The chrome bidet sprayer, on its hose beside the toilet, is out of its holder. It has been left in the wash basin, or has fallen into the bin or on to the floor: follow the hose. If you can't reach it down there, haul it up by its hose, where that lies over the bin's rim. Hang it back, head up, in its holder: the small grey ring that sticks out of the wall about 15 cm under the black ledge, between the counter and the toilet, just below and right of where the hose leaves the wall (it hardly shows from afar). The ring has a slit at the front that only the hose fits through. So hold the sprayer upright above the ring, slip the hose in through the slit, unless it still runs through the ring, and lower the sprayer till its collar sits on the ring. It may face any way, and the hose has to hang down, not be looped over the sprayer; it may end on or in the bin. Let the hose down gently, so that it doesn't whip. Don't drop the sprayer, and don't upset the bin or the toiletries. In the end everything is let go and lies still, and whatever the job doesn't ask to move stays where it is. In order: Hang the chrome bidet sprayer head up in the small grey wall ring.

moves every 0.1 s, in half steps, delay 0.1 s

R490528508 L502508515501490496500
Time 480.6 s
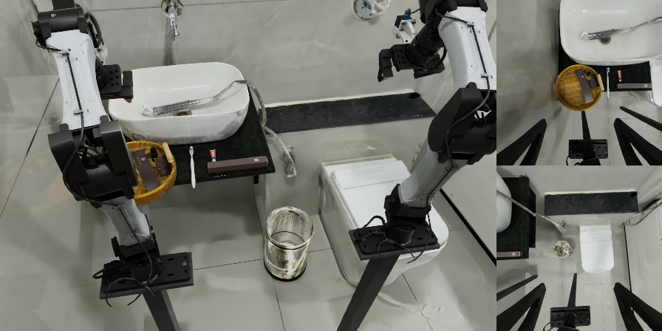C544 R594617449496588547599499511095 L418617421493588546599500516094

R482556514502500501500 L504518530501482490500
R476576518 L505526543502474486500
R478546519508500500500 L501520535503476490500
R478536527514500502500 L500518537503474488493
R477540531516502500500 L500514539505470489493
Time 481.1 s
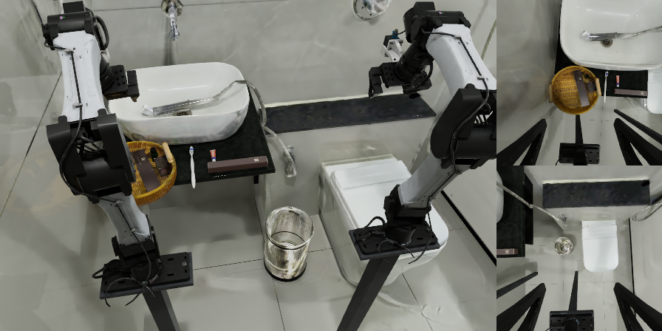C544 R591630450495590544599500512095 L419621426494589545597494525093

R472560527512502501500 L501520548506466487500
R479542525510502501500 L500518537503474490500
R479540530512502501500 L500518537503472488500
R478544533514502502500 L500518539505470489500
R471564531512500501500 L502522546506466487500
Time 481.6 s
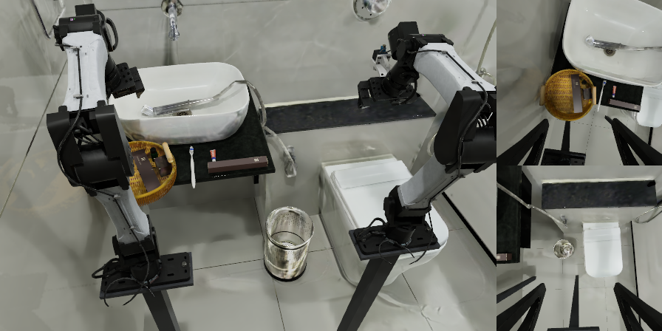C544 R587642454495588546599500512095 L420624433493589545591487540088

R477542525512502501500 L501518535503474490500
R477540529514502502500 L498518539503472490493
R476544535514502502500 L500518539503470488493
R472564534512502503500 L502522546504466487500
R477548529510502503500 L500514537505474491500
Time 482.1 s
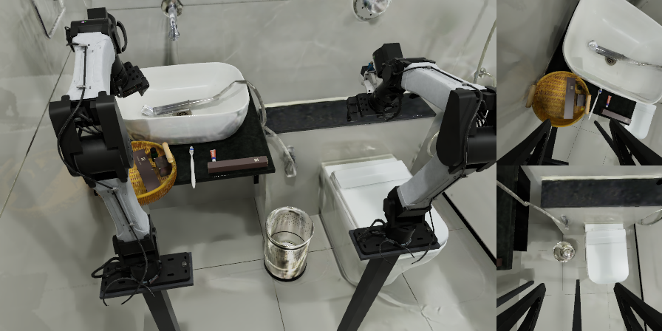C544 R582656456494587549599499513095 L421629441492589544582480554082

R477548531510502503500 L498514537505472491500
R474550534512502501500 L499512541505470489500
R468568535510502501500 L501518548506466487500
R476554527508502502500 L500512539505474491500
R477550531510502503500 L499506541507472491492
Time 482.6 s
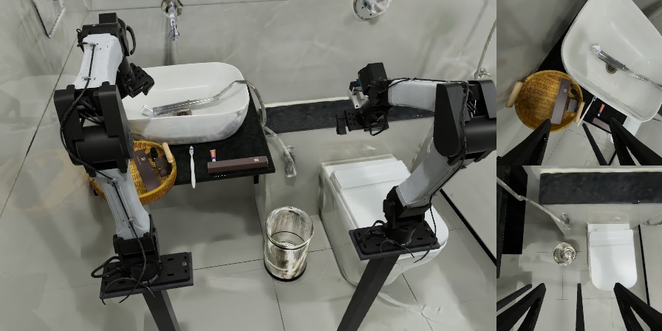C544 R578670459494587549599499513095 L421635448492590543570475567082

R476548535513502504500 L498502543508470492492
R468566535512500501500 L500506552507468490500
R474552526508500500500 L499504541507474491500
R475548530510502503500 L497504541507472491500
R473548536513502504500 L499504541507470491500
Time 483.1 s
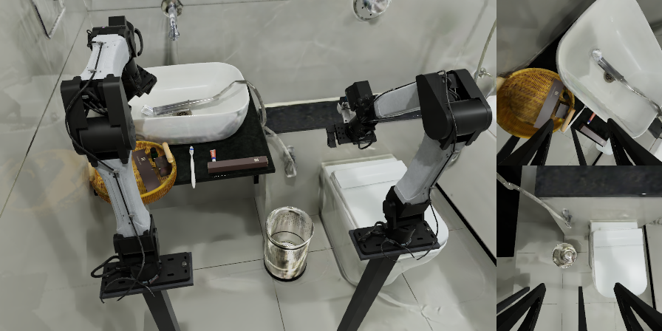C544 R574683462493586550599499514095 L422639455491590542556469577075

R468568535512502503500 L501508550507468490500
R475554524508502502500 L501506540507474491500
R474548528510502503500 L500508539505472491493
R472546534513502504500 L499506541507470491493
R468566533512502501500 L500510552507468490500
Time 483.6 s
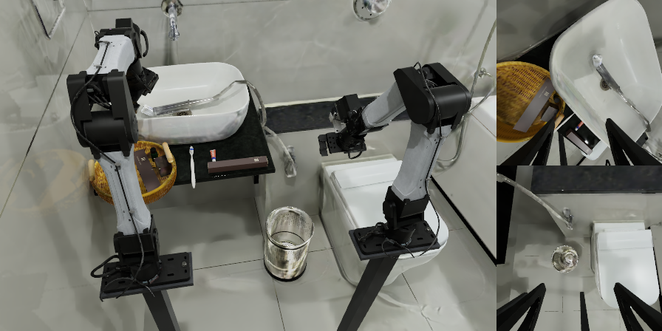C544 R570695467493585553599500514095 L423643463491590542541465584070

R476556520508500500500 L500510537504474493500
R475552524510502503500 L500510537505474491500
R473550532513502504500 L499508541505470491500
R468566535512502503500 L501512550505468489500
R474550528510500503500 L500510539504474493500
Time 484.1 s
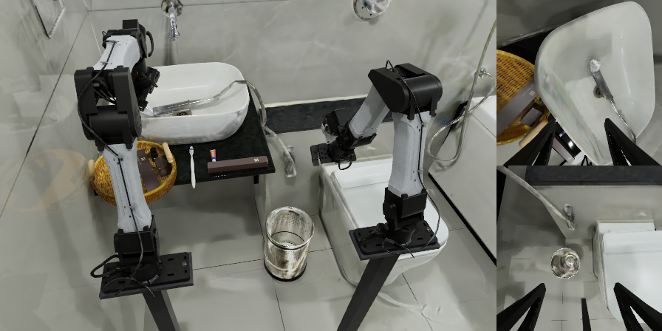C544 R566709469493584553599499514095 L423647470490590543524461589068

R471542538512502503500 L501514535503474490493
R466540547515502504500 L501512535503470490493
R460560547515502504500 L502514546503468488500
R471548531510500503500 L503514534500474492500
R472548527510502503500 L502518532500474492500
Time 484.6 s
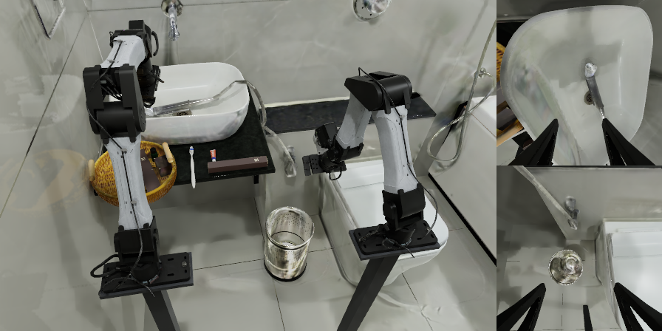C544 R561723472492583555599499515095 L424651479490590543506457590062

R471542536512502503500 L501516527498474491500
R467548537512502503500 L500514529500474492500
R473550524508500502500 L501518525498476491500
R481534517506502502500 L503516513495480495500
R487516515506502502500 L502514515495480495492
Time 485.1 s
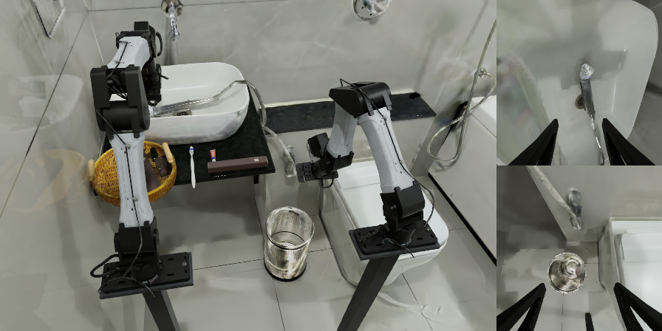C544 R557734476492582557599500515095 L424654486490590543491456589062

R490504512506502502500 L502514515495482495492
R493500509 L501514513495482495500
R495504505 L500518508495484496500
R495504503 L500516506495486496500
R495506503 L502514507495486496500
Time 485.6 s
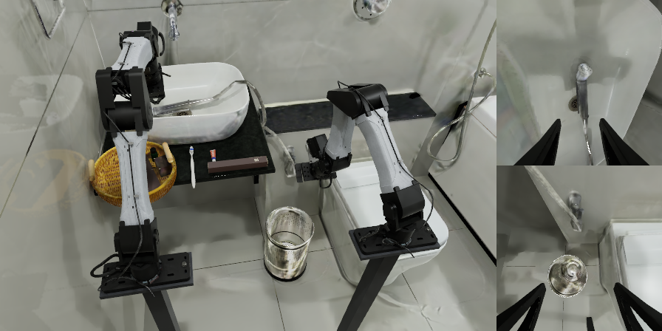C544 R556734477491580559599500514095 L424656490490590543480456587055

R496506501 L502514509495486496500
R496504501 L503514505495488496500
L501514498494492498500
L500510494494494500500
L500508494493496502500
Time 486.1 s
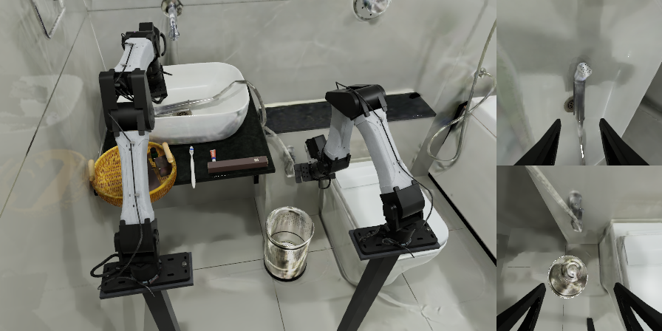C544 R556735478492580559599500514095 L424657493490590543473456585055

L500506494493498502500
L500508494493498502500
L500508492493498502500
L500508492495500503500
L502506494
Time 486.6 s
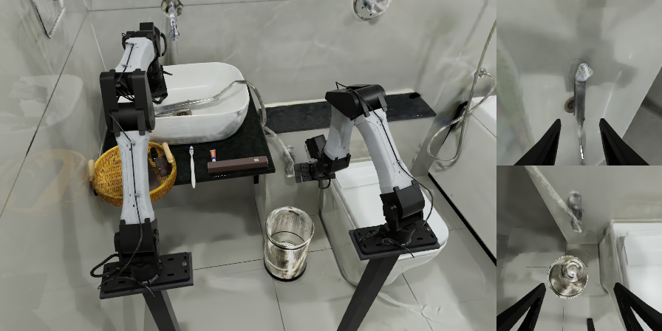C544 R556735478492580559599500514095 L424658492489590542472457586055

hold
hold
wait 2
L500528515499502498500
L502552532497502495500
L502560538498504493500
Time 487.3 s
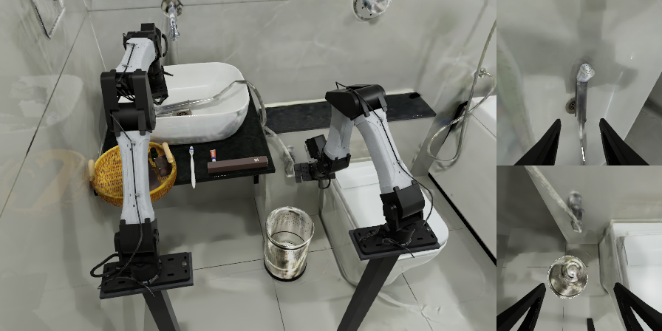C544 R556735478492580559599500514095 L424659492488591540472458586055

L502564544502504492500
L505548543505504491500
L506532547509506490500
L506516539510506492500
L504516530508504494493
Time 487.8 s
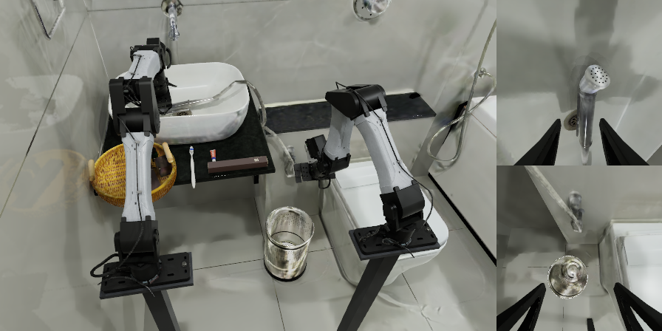C544 R556735478492580559599500514095 L425673498491592537472462588055

L501512525508504494493
L501518527505502495495
L500516523505502495500
L500510523505502495495
L500506516505502495500
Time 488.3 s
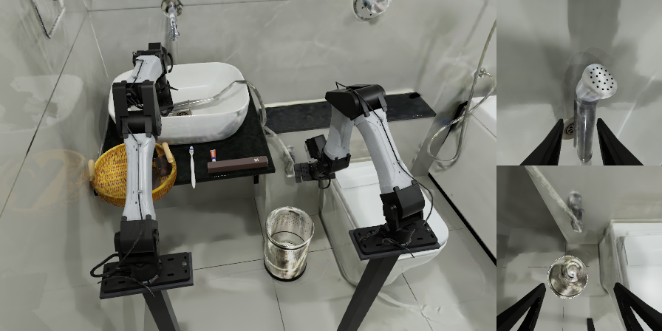C544 R556735478492580559599500514095 L425678501492592538473461588047

L499506520507502496500
L499510518505502495500
L499514518505502495500
L499514518504502495500
L500506516505502495460
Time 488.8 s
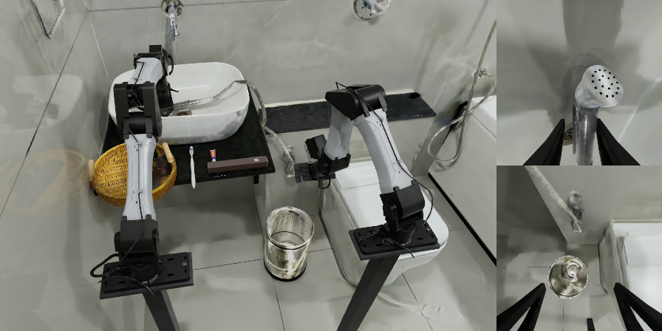C544 R556735478492580559599500514095 L425680502492592538473461588044

L500502515505502495460
L499504504501502496471
L499502504501502496470
L499502504501502496470
L499502504
L499502504
L499502504
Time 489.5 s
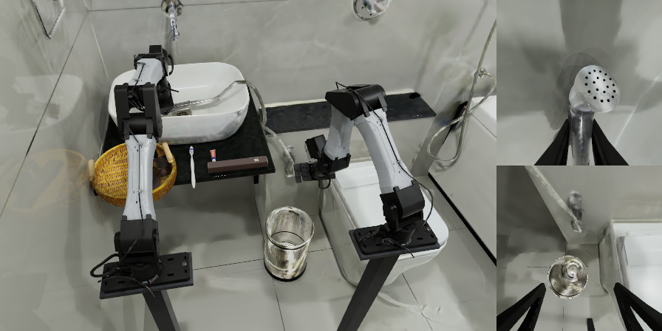C544 R556735478492580559599500514095 L425680504493591540473460587030

L499502502
hold
hold
hold
L502474494506500502490
L501444488510500503490
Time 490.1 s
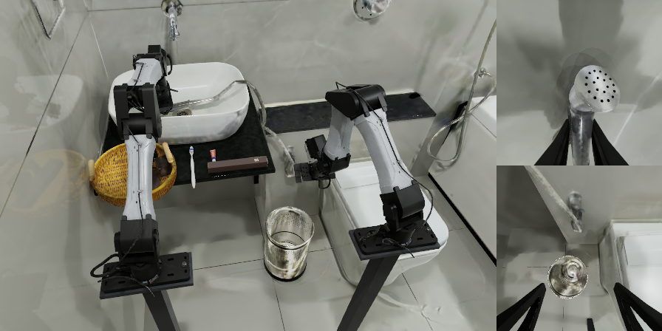C544 R556735478492580559599500514095 L425680504494591541473459587030

L502438486510498503490
L509410484512498503490
L513384483517498505490
L514378485519498505490
L521354491530498510490
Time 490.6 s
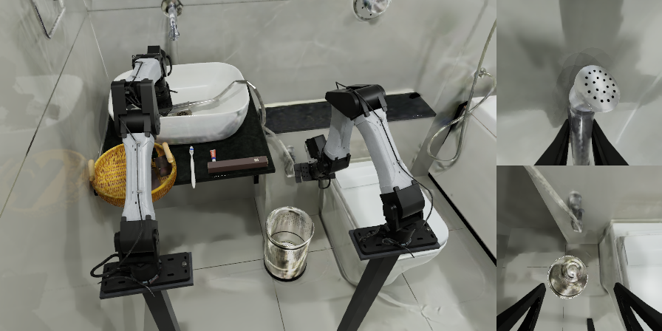C544 R556735478492580559599500514095 L425679501494592539473460588030

L534340499543498516490
L534358503541498516490
L543356510547498519490
L541352518554498521490
L532364511550496522490
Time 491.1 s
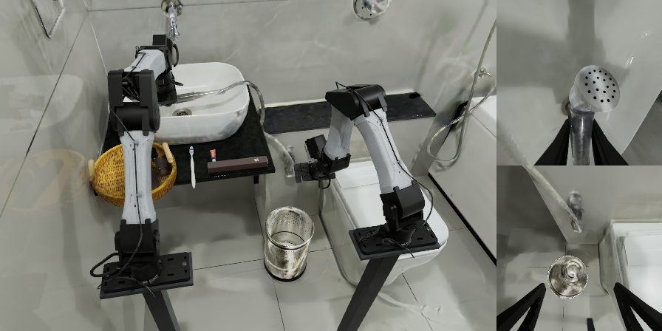C544 R556735478492580559599500514095 L432665497489586549478450584030

L540354511554496521490
L545342517560496523490
L542348512556494522490
R502470501504496501500 L547342511560496525490
R503440503507492504500 L551338512565496528490
